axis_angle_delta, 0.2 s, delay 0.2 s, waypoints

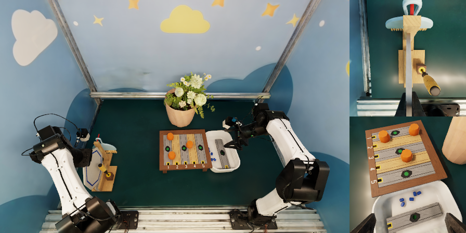R 314 -205 207, 14 69 -71, 98 -20 -1, 91. L 193 421 210, 33 -1 -94, 1 -100 2, 6. Camera -125 58 890, 64 -1 -77, 0 -100 2

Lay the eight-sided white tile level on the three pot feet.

right position: 0.0 0.1 0.1; rotation: -0.93 0.24 -0.28 0.3; gripper: 9.2
left position: -0.4 -0.1 2.6; rotation: 0.64 -0.63 -0.44 0.7; gripper: 0.0
